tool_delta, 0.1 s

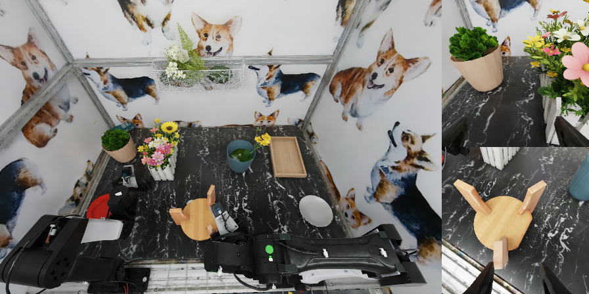R 1 605 174, -37 71 60, 84 -2 54, 51. L -371 675 415, -20 16 97, 98 11 18, 93. Camera 794, 0 77 64, 100 0 0

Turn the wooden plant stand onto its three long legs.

R495488503503495499499
